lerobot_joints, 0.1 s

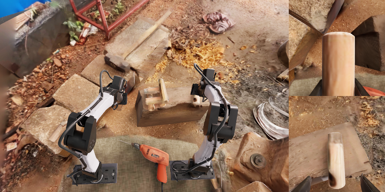R joints -12 110 75 -31 2 3, 434 -350 376, 40 -12 -91, -27 -96 0, 70. L joints -19 105 73 -37 -4 -14, 397 129 388, 37 -4 -93, -7 -100 1, 40. Camera -87 -8 1310, 48 -1 -88, -4 -100 -1
{"right_j1.pos": -12.0, "right_j2.pos": 109.7, "right_j3.pos": 75.3, "right_j4.pos": -31.4, "right_j5.pos": 2.2, "right_j6.pos": 3.2, "right_grip.pos": 77, "left_j1.pos": -18.8, "left_j2.pos": 105.2, "left_j3.pos": 73.1, "left_j4.pos": -37.1, "left_j5.pos": -4.3, "left_j6.pos": -14.0, "left_grip.pos": 44}

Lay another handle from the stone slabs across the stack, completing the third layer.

{"right_j1.pos": -12.2, "right_j2.pos": 109.9, "right_j3.pos": 75.3, "right_j4.pos": -31.4, "right_j5.pos": 2.1, "right_j6.pos": 2.7, "right_grip.pos": 77, "left_j1.pos": -28.8, "left_j2.pos": 113.6, "left_j3.pos": 89.1, "left_j4.pos": -44.6, "left_j5.pos": -12.0, "left_j6.pos": -28.9, "left_grip.pos": 0}
